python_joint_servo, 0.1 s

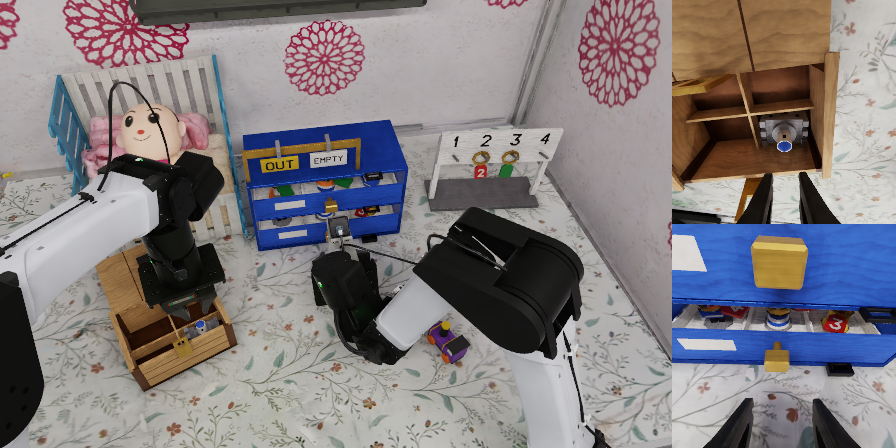R joints 40 118 44 46 39 15, 414 -99 37, 93 -4 -36, -2 -100 5, 45. L joints -28 110 91 -72 1 -43, 309 130 102, -2 0 -100, 25 -97 -1, 21. Camera -119 2 745, 65 -12 -76, -18 -98 0
right.servo_j([0.690, 2.057, 0.768, 0.799, 0.672, 0.253])
right.gripper.move(0.045)
left.servo_j([-0.491, 1.923, 1.580, -1.258, 0.023, -0.758])
left.gripper.move(0.021)

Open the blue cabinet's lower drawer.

right.servo_j([0.686, 2.059, 0.778, 0.870, 0.668, 0.253])
right.gripper.move(0.046)
